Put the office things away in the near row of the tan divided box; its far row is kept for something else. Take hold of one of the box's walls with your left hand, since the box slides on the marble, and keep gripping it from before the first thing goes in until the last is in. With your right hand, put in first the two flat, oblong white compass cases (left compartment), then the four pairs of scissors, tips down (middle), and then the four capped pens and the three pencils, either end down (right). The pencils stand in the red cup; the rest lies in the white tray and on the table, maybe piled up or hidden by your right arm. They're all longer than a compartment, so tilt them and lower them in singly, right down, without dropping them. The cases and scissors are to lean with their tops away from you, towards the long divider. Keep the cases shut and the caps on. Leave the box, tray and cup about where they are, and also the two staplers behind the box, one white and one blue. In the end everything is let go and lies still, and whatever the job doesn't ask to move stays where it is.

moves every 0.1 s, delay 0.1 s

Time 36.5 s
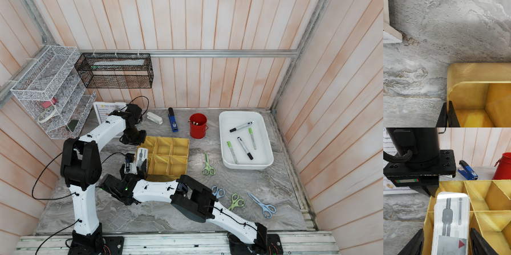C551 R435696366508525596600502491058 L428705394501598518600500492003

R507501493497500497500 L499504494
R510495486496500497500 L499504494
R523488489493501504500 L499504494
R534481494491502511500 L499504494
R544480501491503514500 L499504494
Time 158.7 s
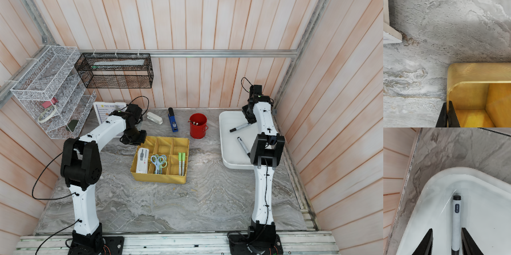C551 R574702435512589543540536415036 L428705394501598518600500493003

R502506497 L499504494
R501506498 L499504494
R501506498 L499504494
R501506498 L499504494
R501505499 L498504494
R501506498 L499504494
R501505499 L499504494
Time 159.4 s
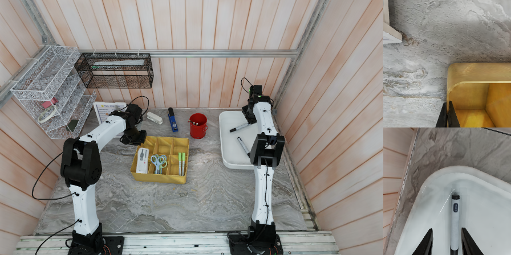C551 R574702435512590543540535415036 L428705394501598518600500493003

R501506498 L499504494
R501506498 L499504494
R501506499 L499504494
R501506498 L498504494
R501506499 L498504494
R501506499 L499504494
R501506499 L499504494
R501506498 L499504494
R501506499 L499504494
R501506499 L499504494
R501506498 L498504494
R501506499 L499504494
R501506499 L499504494
R501506499 L499504494
R502514500 L499504494
R503523502498499501500 L499504494
R503534502497499501500 L499504494
R503542503496498501500 L499504494
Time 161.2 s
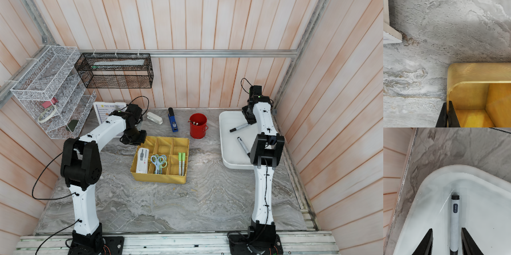C551 R574704435511590542540535415036 L428705394501598518600500493003

R504543502496499501500 L499504494
R504540503496499500500 L499504494
R504531502 L499504494
R503524502 L499504494
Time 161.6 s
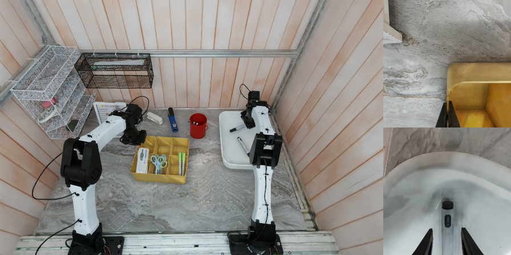C551 R574715435510592538540531414036 L428705394501598518600500493003

R502519502499499500500 L498504494
R502520500 L499504494
R502520498498499500471 L499504494
R502520497497499500471 L499504494
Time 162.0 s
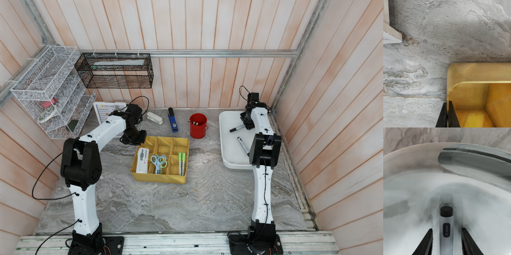C551 R575717436510592539540532414029 L428705394501598518600500493003

R502518496497499500485 L499504494
R502517496497499500492 L499504494
R502517496497499500492 L499504494
R502517496497499500492 L498504494
